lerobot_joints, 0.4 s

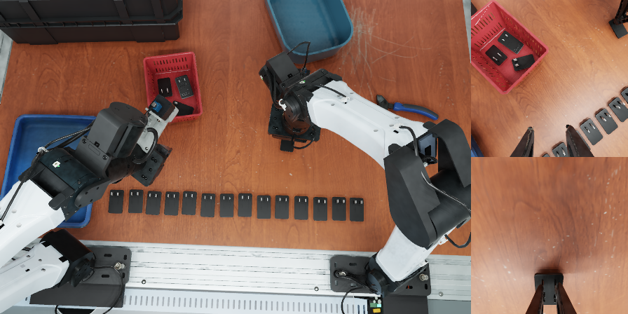R joints 34 108 70 -48 5 41, 295 -119 27, 9 -3 -100, -13 -99 1, 14. L joints -36 59 40 -37 -1 0, 220 143 131, 46 -32 -83, -58 -82 0, 30. Camera 8 4 855, 26 -1 -96, 4 -100 2
{"right_j1.pos": 34.1, "right_j2.pos": 108.2, "right_j3.pos": 69.6, "right_j4.pos": -47.7, "right_j5.pos": 4.5, "right_j6.pos": 41.3, "right_grip.pos": 15, "left_j1.pos": -35.6, "left_j2.pos": 58.6, "left_j3.pos": 39.9, "left_j4.pos": -36.7, "left_j5.pos": -0.5, "left_j6.pos": 0.0, "left_grip.pos": 32}

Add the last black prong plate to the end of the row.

{"right_j1.pos": 34.2, "right_j2.pos": 104.6, "right_j3.pos": 75.6, "right_j4.pos": -56.4, "right_j5.pos": 4.7, "right_j6.pos": 41.4, "right_grip.pos": 7, "left_j1.pos": -35.6, "left_j2.pos": 58.6, "left_j3.pos": 39.9, "left_j4.pos": -36.7, "left_j5.pos": -0.5, "left_j6.pos": 0.0, "left_grip.pos": 32}
